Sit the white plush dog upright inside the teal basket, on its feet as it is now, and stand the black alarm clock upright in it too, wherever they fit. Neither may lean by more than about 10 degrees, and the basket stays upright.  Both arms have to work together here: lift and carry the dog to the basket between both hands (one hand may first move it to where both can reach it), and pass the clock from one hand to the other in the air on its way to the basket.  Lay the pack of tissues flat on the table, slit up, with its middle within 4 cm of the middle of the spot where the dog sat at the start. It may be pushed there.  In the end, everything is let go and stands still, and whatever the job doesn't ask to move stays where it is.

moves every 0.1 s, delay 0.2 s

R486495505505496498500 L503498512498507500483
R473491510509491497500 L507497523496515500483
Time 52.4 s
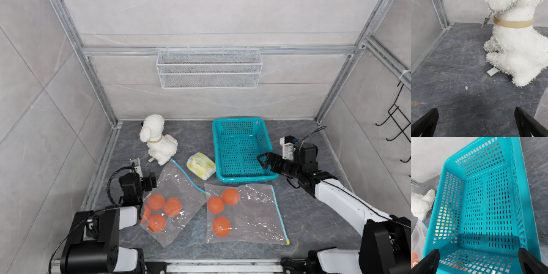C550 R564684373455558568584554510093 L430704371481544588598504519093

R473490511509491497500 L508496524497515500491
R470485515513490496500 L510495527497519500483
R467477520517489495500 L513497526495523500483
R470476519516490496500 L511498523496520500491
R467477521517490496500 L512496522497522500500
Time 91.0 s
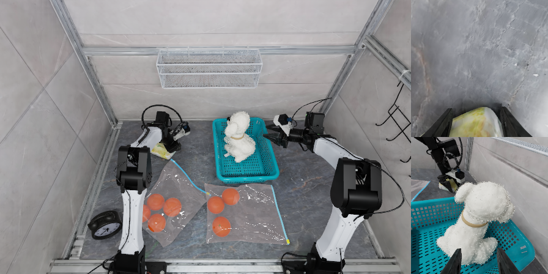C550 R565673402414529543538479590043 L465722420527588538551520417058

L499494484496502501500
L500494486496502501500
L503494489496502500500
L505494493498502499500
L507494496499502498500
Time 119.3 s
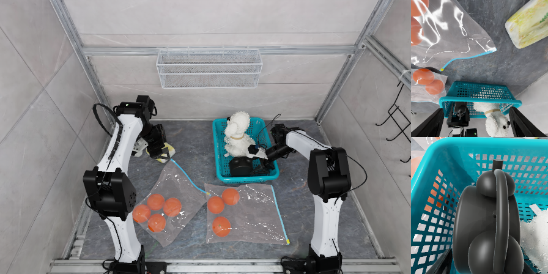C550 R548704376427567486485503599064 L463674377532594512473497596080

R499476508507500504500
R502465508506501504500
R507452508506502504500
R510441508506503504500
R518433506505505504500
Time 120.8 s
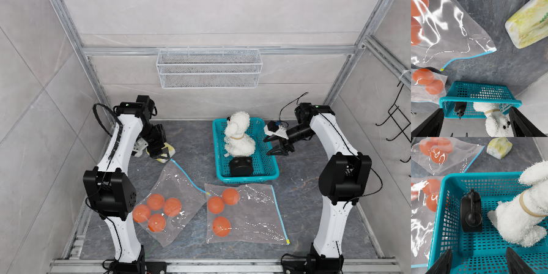C550 R562674381425566499498500600064 L463674377532594512473497596080

R497488499503500502500
R498491500503500502500
R499495500
hold
hold
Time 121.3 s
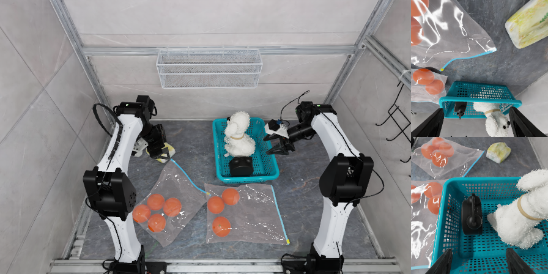C550 R561671381423564500498497600064 L463674377532594512473497596080

R500502501
R500502501
R501502501
R500502501
R500502500
R500502500
R500502499
hold
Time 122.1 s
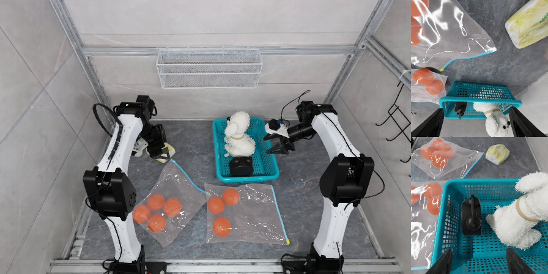C550 R561671381423564501498496600064 L463674377532594512473497596080

hold
hold
hold
hold
hold
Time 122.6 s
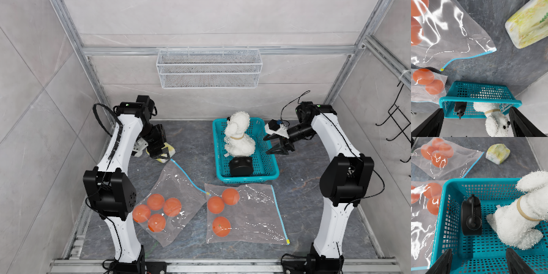C550 R561671381423564501498497600064 L463674377532594512473497596080

hold
hold
hold
hold
hold
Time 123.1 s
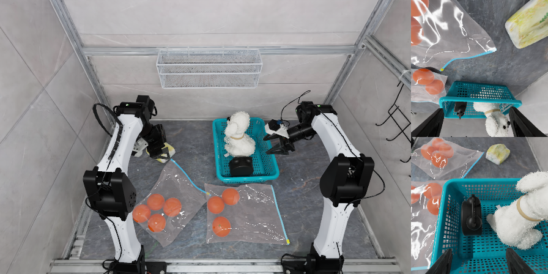C550 R561671381423564501498497600064 L463674377532594512473497596080

hold
hold
hold
hold
hold
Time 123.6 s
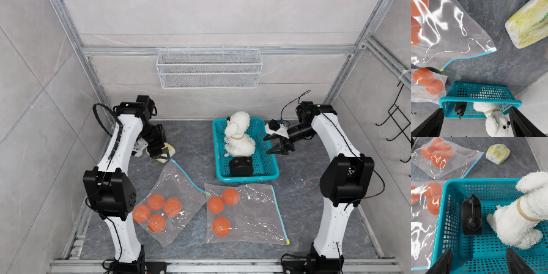C550 R561671381423564501498497600064 L463674377532594512473497596080

done
